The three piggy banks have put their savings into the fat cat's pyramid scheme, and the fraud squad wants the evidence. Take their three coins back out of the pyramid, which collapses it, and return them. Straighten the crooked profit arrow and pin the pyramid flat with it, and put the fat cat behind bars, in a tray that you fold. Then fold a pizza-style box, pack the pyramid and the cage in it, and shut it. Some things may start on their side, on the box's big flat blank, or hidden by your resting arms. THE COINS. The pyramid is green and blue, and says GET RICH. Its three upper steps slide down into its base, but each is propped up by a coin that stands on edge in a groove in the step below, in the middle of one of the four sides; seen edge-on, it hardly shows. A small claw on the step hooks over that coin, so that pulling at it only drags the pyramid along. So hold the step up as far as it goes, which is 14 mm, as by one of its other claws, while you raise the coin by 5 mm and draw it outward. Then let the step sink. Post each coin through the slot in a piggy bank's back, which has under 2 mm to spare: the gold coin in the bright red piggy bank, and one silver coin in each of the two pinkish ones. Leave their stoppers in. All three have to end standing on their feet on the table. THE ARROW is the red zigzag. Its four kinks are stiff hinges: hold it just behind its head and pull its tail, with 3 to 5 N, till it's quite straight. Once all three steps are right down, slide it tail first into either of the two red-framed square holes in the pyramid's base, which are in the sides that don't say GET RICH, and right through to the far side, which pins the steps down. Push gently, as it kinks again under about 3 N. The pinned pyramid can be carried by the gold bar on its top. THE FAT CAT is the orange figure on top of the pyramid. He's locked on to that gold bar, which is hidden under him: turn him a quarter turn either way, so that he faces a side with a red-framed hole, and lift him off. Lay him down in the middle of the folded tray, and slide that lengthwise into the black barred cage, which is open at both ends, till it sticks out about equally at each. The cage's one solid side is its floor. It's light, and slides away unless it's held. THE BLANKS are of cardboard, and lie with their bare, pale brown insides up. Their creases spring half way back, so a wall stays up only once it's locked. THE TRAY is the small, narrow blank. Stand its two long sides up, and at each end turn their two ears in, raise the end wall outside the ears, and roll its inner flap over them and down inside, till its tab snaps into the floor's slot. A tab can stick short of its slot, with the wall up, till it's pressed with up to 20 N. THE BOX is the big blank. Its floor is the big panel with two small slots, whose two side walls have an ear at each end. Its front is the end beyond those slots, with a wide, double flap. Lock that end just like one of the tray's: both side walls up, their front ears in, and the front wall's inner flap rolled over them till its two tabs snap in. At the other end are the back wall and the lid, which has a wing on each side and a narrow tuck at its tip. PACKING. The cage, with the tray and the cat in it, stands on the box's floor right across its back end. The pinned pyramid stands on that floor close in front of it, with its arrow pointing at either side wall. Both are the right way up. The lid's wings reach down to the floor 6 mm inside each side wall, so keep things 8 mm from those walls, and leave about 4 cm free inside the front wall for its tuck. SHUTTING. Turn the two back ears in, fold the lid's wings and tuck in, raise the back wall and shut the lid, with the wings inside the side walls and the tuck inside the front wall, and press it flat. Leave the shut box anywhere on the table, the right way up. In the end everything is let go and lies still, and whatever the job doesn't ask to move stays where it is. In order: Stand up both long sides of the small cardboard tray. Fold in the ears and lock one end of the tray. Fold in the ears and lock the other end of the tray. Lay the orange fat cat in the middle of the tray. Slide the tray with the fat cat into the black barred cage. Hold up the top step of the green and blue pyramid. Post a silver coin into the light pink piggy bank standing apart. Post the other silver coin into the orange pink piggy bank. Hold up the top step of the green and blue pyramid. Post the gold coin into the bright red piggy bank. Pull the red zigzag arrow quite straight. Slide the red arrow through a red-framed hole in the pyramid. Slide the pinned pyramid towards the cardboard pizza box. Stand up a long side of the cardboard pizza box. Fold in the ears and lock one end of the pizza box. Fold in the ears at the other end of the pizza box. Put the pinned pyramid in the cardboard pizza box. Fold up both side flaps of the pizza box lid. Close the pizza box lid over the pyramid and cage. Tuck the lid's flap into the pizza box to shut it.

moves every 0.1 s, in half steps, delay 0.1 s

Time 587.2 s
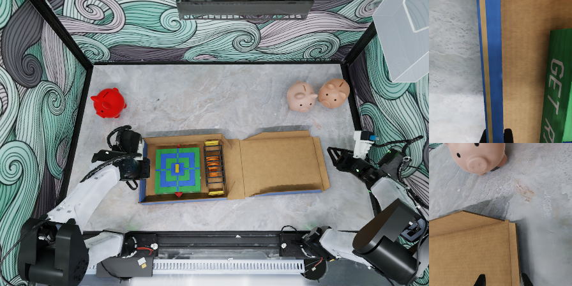C569 R603706323465557574587549503026 L432713306498599514600502505008

R500510513514494499500 L502498499498492497492
R500498513512496499500 L503498500499492496492
R500490513512496499500 L503498500500492497492
R499490511510496500500 L503498500500492497492
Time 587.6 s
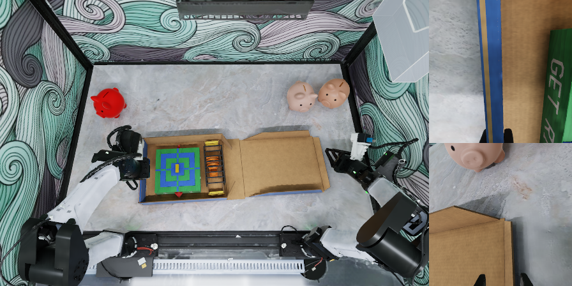C569 R603708323465556575588548505026 L432713306498599514600502505008

R496492508508496501500 L503498500499492496492
R495492506507496502500 L502498499498492497492
R495494506505496504500 L502498499498492497492
R495494506505496504500 L503498500499494496492
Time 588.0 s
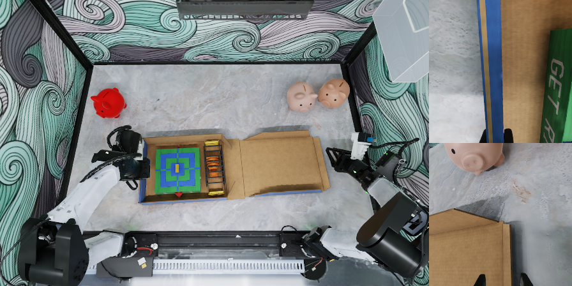C569 R603708324466555576588547506026 L432713306498599514600502505008

R495494506505496504500 L503498500500492497492
R495494506505496504500 L503498500500492497492
R495494506505496504500 L503498500499492496492
R495494506505496504500 L502498499498492497492
R496492505506496501500 L502498499498492497492
R499492506 L503498500499492496492
R501494504 L503498500500492497492
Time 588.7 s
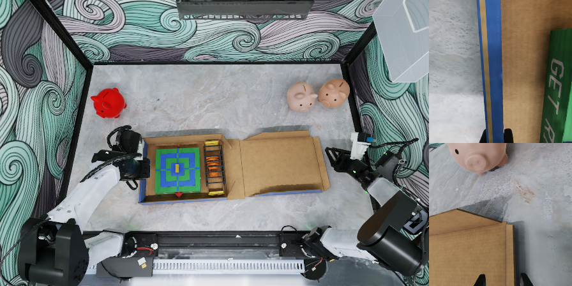C569 R602708324464554576587548507026 L432713306498599514600502505008

R501494504 L503498500500494497492
R502494503 L503498500499492496492
R502496503 L502498499499492496492
R502494503 L502498499498492497492
R502496503 L502498499498494497492
R502496503 L503498500499492496492
R502496503 L503498500500492497492
R502496503 L503498500500492497492
R502496503 L503498500499492496492
R502496503 L502498499498492497492
R502496503 L502498499498494497492
R502504499501502502500 L503498500499492496492
R499510496 L503498500500492497492
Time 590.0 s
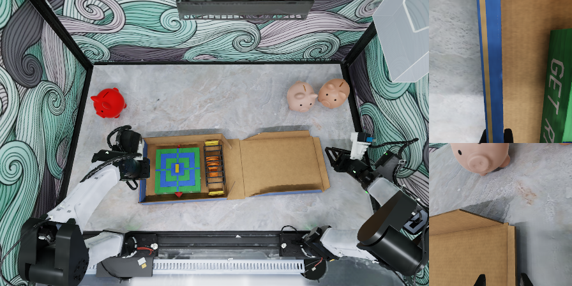C569 R602708324463553576587548509026 L432713306498599514600502505008

R496526488498506501500 L503498500500492497492
R490540477497508502500 L503498500499492496492
R491536479495506504500 L502498499499492496492
R494532482497506502500 L502498499498494497492
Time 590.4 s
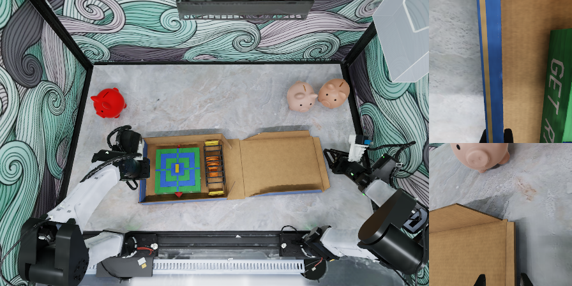C569 R601711323464553577588548509026 L432713306498599514600502505008

R499526488 L502498499498494497492
R495530484 L502498499499492496492
R495526486 L503498500500492497492
R496520488 L503498500500492497492
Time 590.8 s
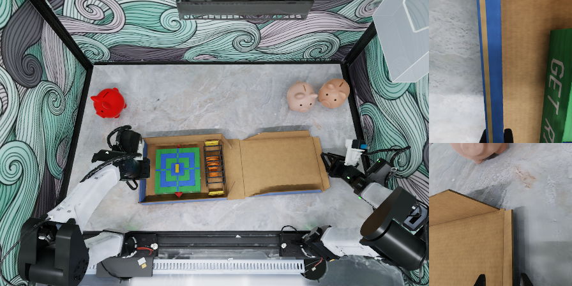C569 R600715321465553577588548508026 L432713306498599514600502505008

R496518488 L503498500499492496492
R495520486498506501500 L502498499499492496492
R495520486497506502500 L502498499498492497492
R495518486 L502498499498494497492
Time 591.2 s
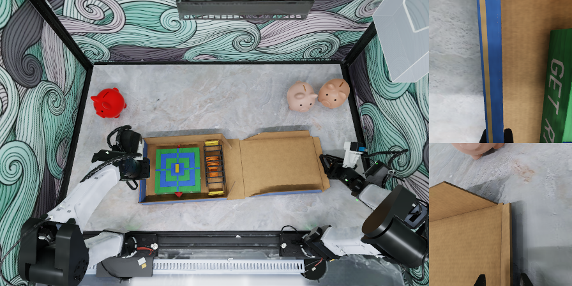C569 R600717320465552578588547508026 L432713306498599514600502505008

R497516490 L503498500499494496492
R497516490 L503498500500492497492
R498514491497504502500 L503498500500492497492
R498510491497504502500 L503498500499492496492
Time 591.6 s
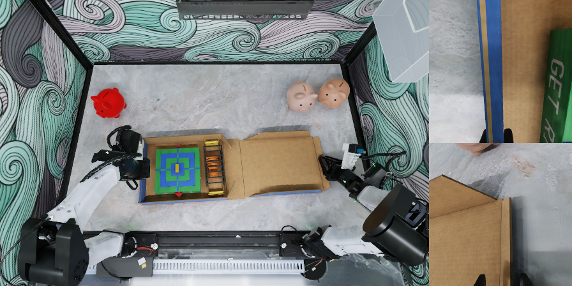C569 R600718319466552578588546508026 L432713306498599514600502505008

R498508491497504502500 L502498499499494496492
R497508492495504504500 L502498499498494497492
R495508491495504504500 L502498499499492496492
R497508492495504504500 L503498500499492496492
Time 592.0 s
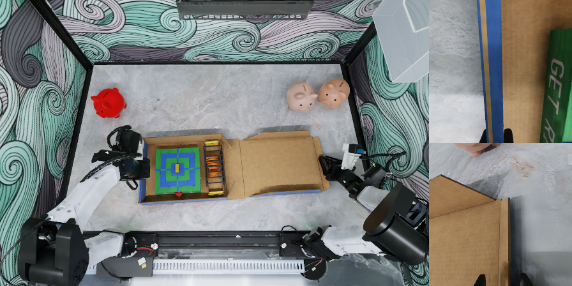C569 R600718319466552579588546508026 L432713306498599514600502505008

R495508491495504504500 L503498500500492497492
R495508491495504504500 L503498500499492496492
R495508491495504504500 L502498499499492496492
R495508491495504504500 L502498499499494496492
R497508492495504504500 L502498499498494497492
R498506494495504504500 L502498499498492497492
R500504497 L503498500499492496492
R502504499 L503496500500492497492
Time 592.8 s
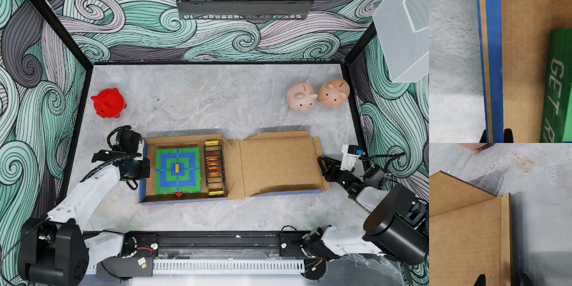C569 R599719319466552578588548507026 L432713306498599514600502505008

R500504497 L503496500500492497492
L503498500500494497492
R500504497 L503498500500494497492
R500504497 L503498500499494496492
L502498499498492497492
L502498499499492496492
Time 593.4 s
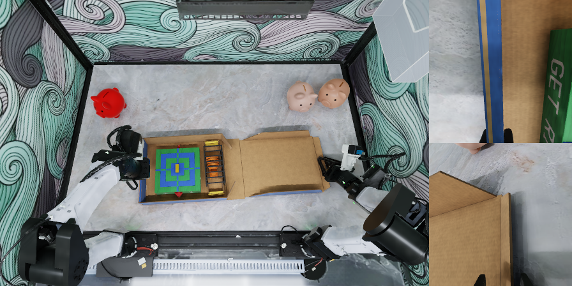C569 R599719319466552578587548506026 L432713306498599514600502505008

L503498500499492496492
L503498500500492497492
L503498500499492496492
L502498499498494497492
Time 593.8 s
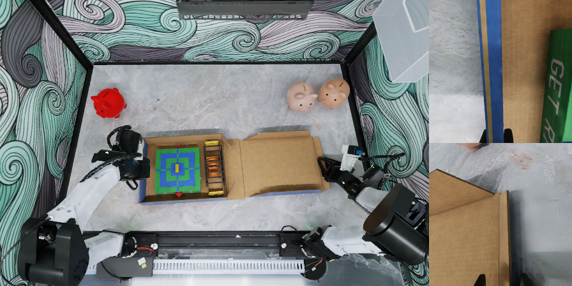C569 R599719318466553578588548505026 L432713306498599514600502505008

L502498499499494496492
R501496502502500499491 L503498500500492497492
R498496501502500499491 L503496500500492497492
R497494502502500496487 L502498499499492496492
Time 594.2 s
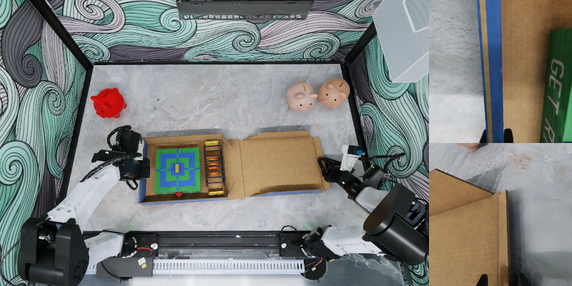C569 R599719318467553578588548505018 L432713306498599514600502505008

R497494502502500496492 L502498499499494496492
R499492506502500496486 L502498499498494497492
R496492505502498496491 L502498499498492497492
R495482506504496479500 L503498500500492497492
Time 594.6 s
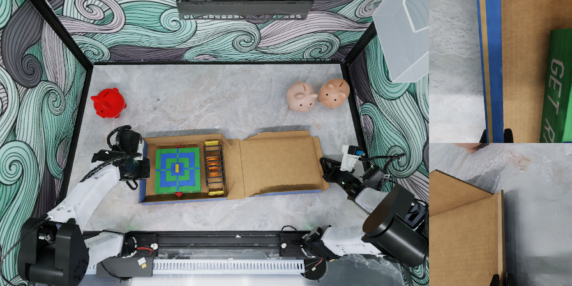C569 R599718318467552579588548505003 L432713306498599514600501506008

R499476506506498462500 L503496500500492497492
R495442509504498454500 L502496499500490497492
R491414512503498455500 L504494495500488497492
R487394513503498455498 L505492494500488497492
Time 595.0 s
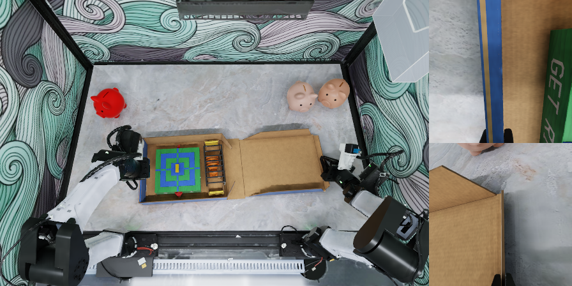C569 R598712319477557579595530506003 L432713306498599514600502506008

R487390513502496458498 L505490494503488498492
R478384520502494458498 L504492489502484499492
R468376525503492455498 L503492485501482502492
R462370529505492451498 L502494480500480503492
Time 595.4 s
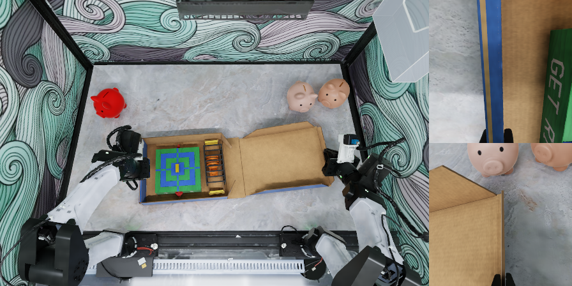C569 R593694321488559580599509509003 L433712306497599514600502508008

R461368528505492451498 L500496477498478504492
R459396542503488455498 L504498469498474504492
R458422553501484459498 L507500464498470504492
R456434564502480460498 L510500461500468503492
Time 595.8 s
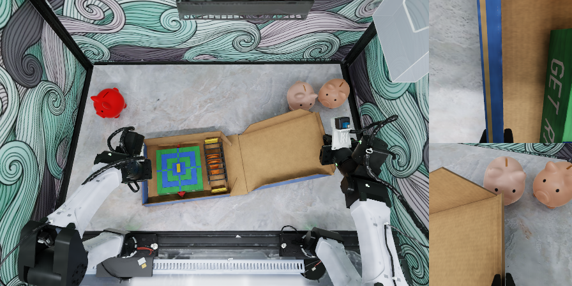C569 R586677328495559581598488515003 L435712303495599514599503514008

R453436567503480462498 L512500463501466502492
R449432565503480462498 L511500466501466502492
R448428563505480464498 L510500467502466503492
R451426564506480462498 L509500470502466503492
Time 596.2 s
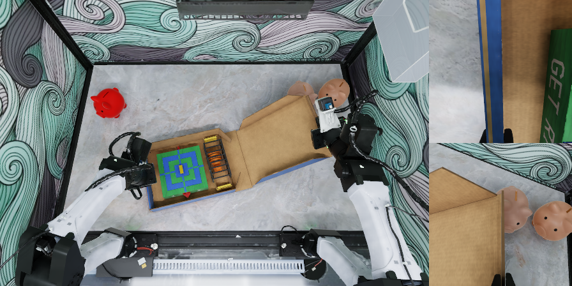C569 R577667339495558581592472526003 L438712298494599512597503526008

R451426564506480462498 L509500470502466503492
R431416561516476459498 L514498469504462505492
R410404560527472456498 L520498467505458506492
R394402552530468454498 L526498465505454506492
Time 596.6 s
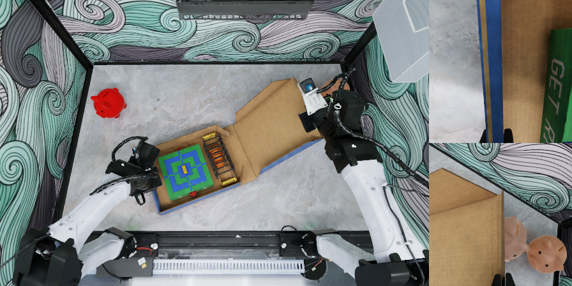C569 R567658348493555583584458534003 L442712295493599511593502536008

R388402552532468453498 L527498463505450506492
R384404553532466453498 L529500465505450506492
R383406551532466453498 L531500468505450506492
R390414522537468456498 L529500472503450508492
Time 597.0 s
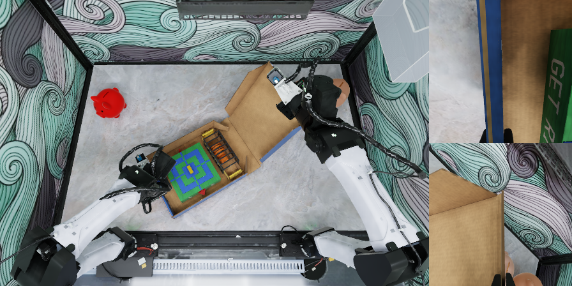C569 R546645356487546588564436543003 L450713289491599510584502555008

R399420490541470458498 L527496476505454509492
R404430474542472460498 L527494476505456509492
R402438472543472461498 L527494476503454508492
R396450477540470461498 L528494473503452508492
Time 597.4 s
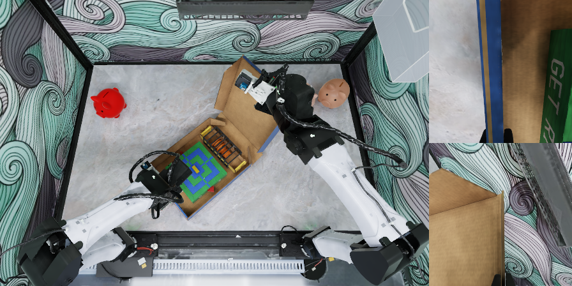C569 R531639354482537591546422542003 L457713286490599510575502566008

R390462482538468461498 L529494472503452508492
R418454473538478468498 L512494480502460509514
R449450467539488475498 L496494488502470509505
R469458463537496479498 L481496492500480510516
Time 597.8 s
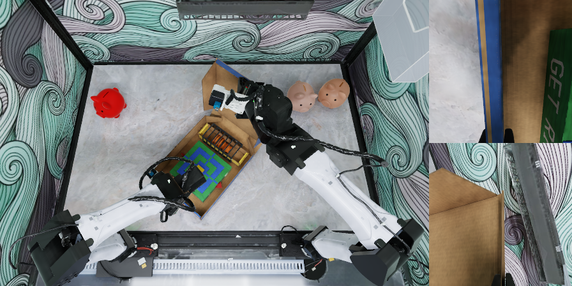C569 R514636349471526592526410534003 L465712283489599509563500578017

R480460462535502480498 L479500489497486510509
R479460460535502480498 L483470488499490506507
R482460461534504481498 L486440488501490502500
R476462453534504481498 L446432489500492503500
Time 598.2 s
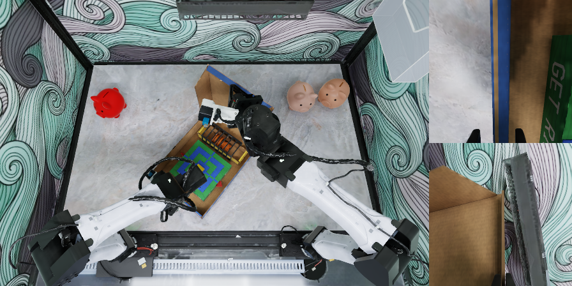C569 R509636343473518595517404523003 L464710283488599510561500579025

R471466447535504480498 L402440485498494507500
R464476444534502479498 L356468481493496513500
R461484447533504477498 L334490475488500517500
R459490448530504477498 L338500477484504515493
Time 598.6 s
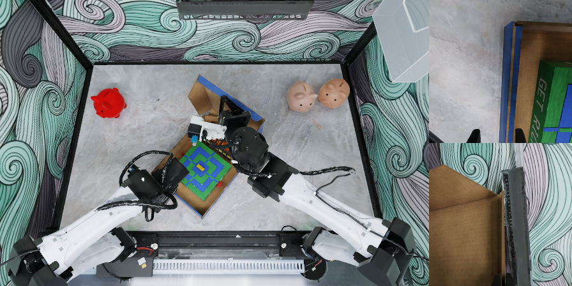C569 R503638336474510596509401513003 L453700286491599514557494582025

R455498449529504475498 L351498484483508511493
R448510439532504473498 L384494507485514507485
R440520430535504470498 L413494522484518502489
R436528421538504471498 L447494523487520500487
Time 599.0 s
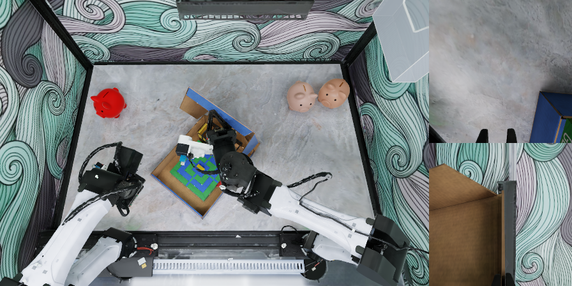C569 R494641325475500597497400499003 L427698288486599509553500585006

R433530418538504471498 L468490525493518498494
R458512446528504481498 L489494511499514496500
R482492476518502491498 L500502500501508494500
R500478497512502496498 L506504495499504496500
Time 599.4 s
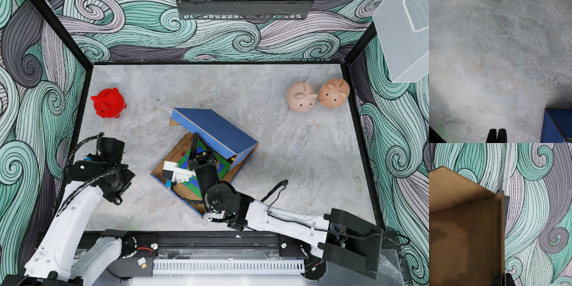C569 R486648315474491596487402487003 L423697292486599508559502581000

R500478500509500498498 L506504495
R499482498507500499498 L505504494
R497484500 L505504494
R497484500 L505504494
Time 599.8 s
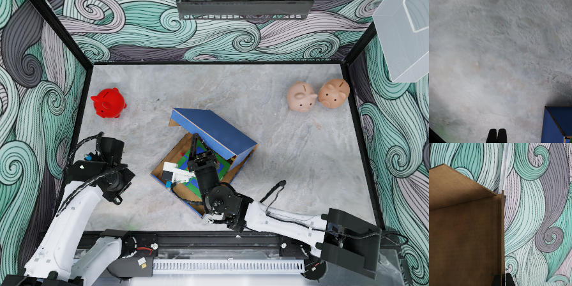C569 R486647315474489596486402485003 L423697292486599509561501579000

R497486500 L505504494499496496500
R497486500 L505504494
R497486500 L504504495
R497486500 L502504493
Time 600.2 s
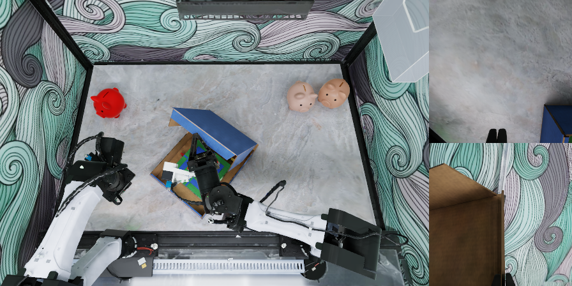C569 R486647315474489596486402485003 L423697292487599509561501579000

R497486500 L502504493
R497488500 L502504493
R497490500 L502504493
R497492500 L502504493
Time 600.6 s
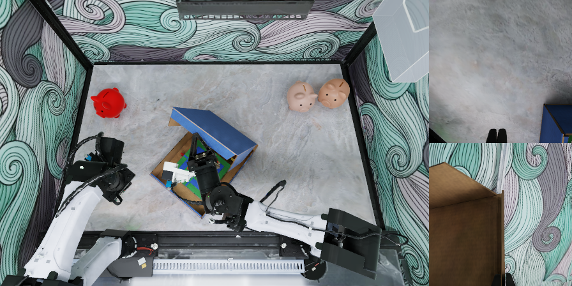C569 R486646315474488596485402483003 L423697292487599509561501579000

R497494500 L502504493
R497494500 L501504494
R497496500 L501506494
R497496500 L501504494
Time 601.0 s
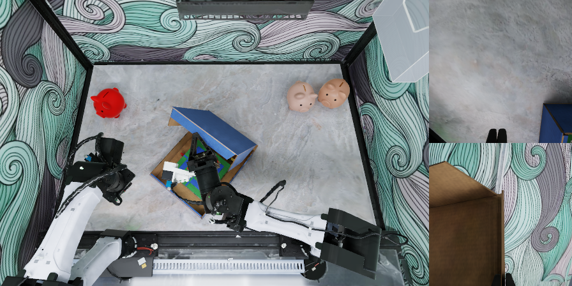C569 R486646315474487596485403483003 L423697292488599509560500580000

R497496500 L500504497
R497496500
R497496500
R497496500
R497496500
R497496500
R497496500
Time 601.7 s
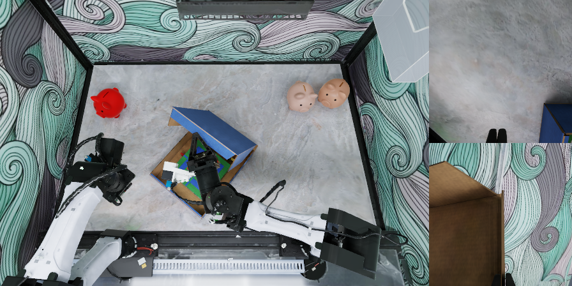C569 R486646315474487596485403483003 L423697291488599509560500580000

R497496500
R497496500
R497498500500500503514
R497502500500500503514
R498506501500500500527
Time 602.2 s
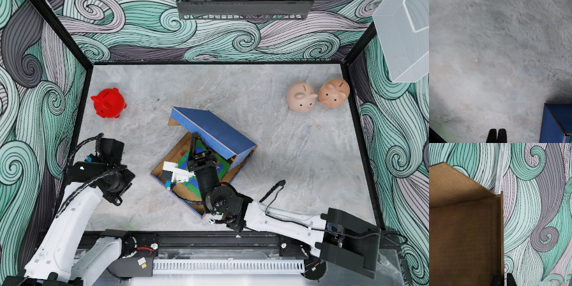C569 R485644315474486595487403482015 L423697291488599508559500580000

R504518502498502497517
R513512485498504497509
R524502466499504498500
R537508443
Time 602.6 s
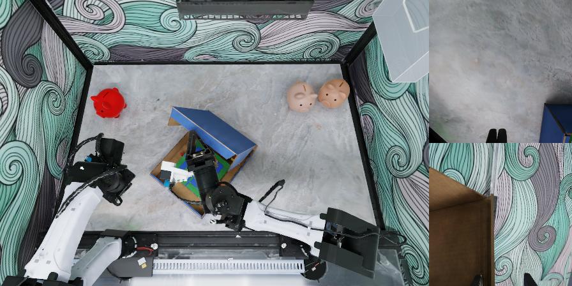C569 R485643314473484595489403480031 L423697291488599508559500580000

R549518423496502495500
R572524413494478495500
R591530412492456493500
R593528427476454506500
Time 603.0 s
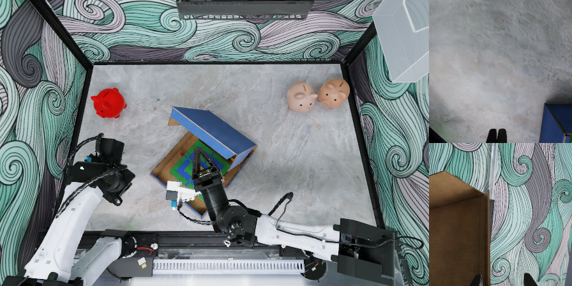C569 R493644300461484591491403479031 L423697291488599508559500580000

R570528440459460519500
R544540456441470525495
R533564461430474524495
R533578467422480523493
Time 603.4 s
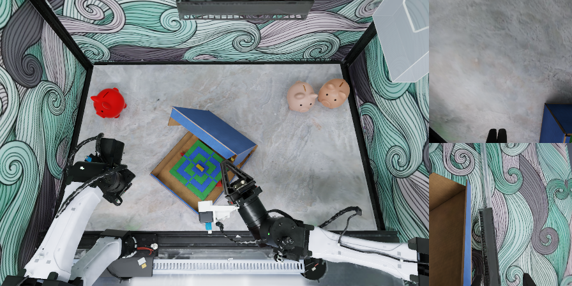C569 R504638291447489584515401496027 L423697291488599508559501580000

R541572471418484525500
R547566479418490528494
R551566488417492527500
R552564505416498525494
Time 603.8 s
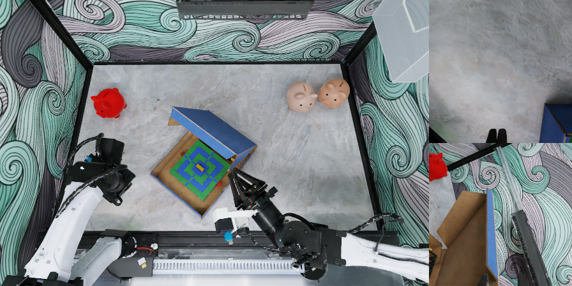C569 R509640287438506578532411532020 L423697291488599508559501580000

R552562518416504525500
R548558529413506525493
R546554533413506525495
R544550534411506526495
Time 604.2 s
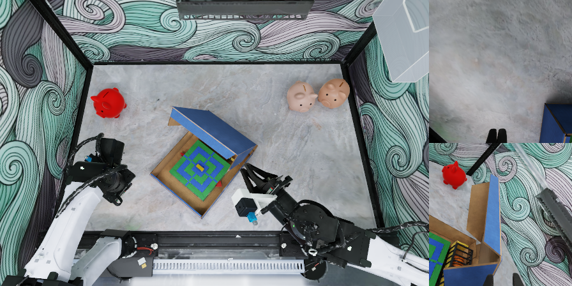C569 R518640293438522575549436559012 L423697291488599508559501580000

R541548526410504527500
R536546520408500528500
R535544516409500530500
R535550526420498527492
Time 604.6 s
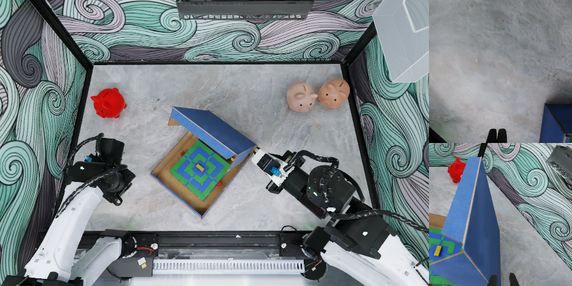C569 R526639303438537569562470572008 L423697291488599508559501580000

R534558534429496523492
R515570552448492515500
R493574566466490509500
R461566558480490503500
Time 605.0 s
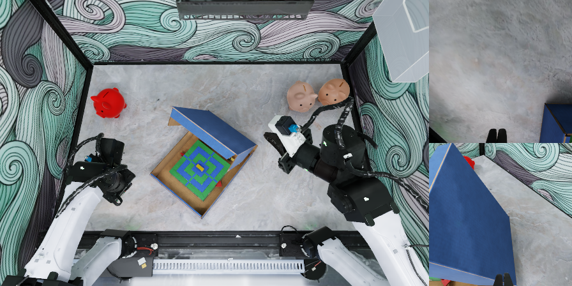C569 R530647316435549558565497576000 L423697291488599508559501580000

R445550553491494502500
R453526537
R464514528
R489506519501506502500
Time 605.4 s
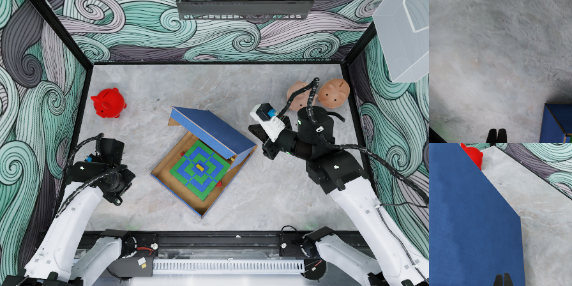C569 R521654323431550552560500580000 L423697291488599508559501580000

R500504510500508500500
R507506502497508500500
R507512499495508496500
R509514498495506496500
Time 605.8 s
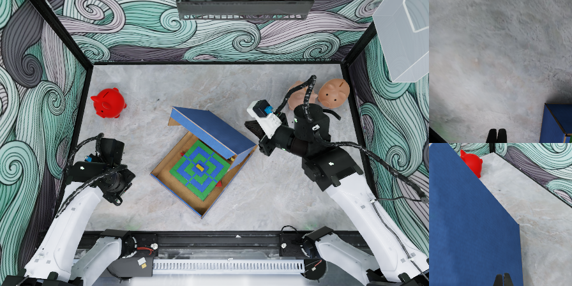C569 R520653325430548553560499580000 L423697291488599508559501580000

R509514498495506496500
R509516498494506495500
R508516497494506495500
R508516497494506495500
R509518495492506496500
R509518495492506496500
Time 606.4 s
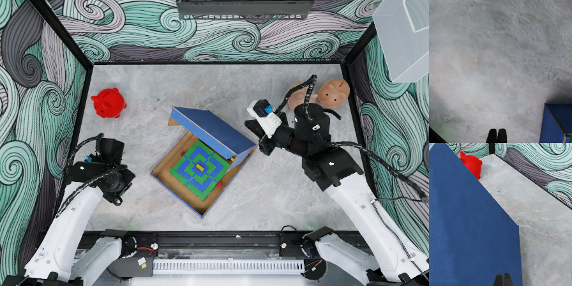C569 R520652325430547554560499580000 L423697291488599508559501580000

R509518495492506496500
R509520495492506496500
R509518495492506496500
R509520495494506495500
R509520495494506495500
R509518495494506495500
R509518495494506495500
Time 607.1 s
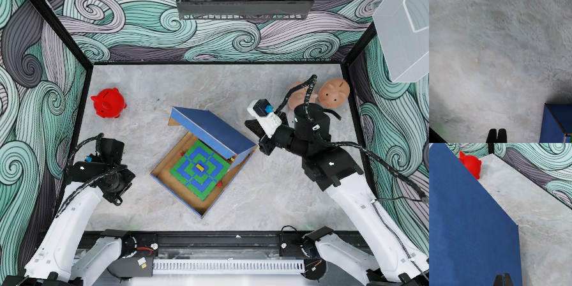C569 R520652325430547554561499579000 L423697291488599508559501580000

R508518494492504496500
R508518494492504496500
R508518494492504496500
R508518494492504496500
R506518495492504496500
R508518494492504496500
R506518495495504496500
R506516495495504496500
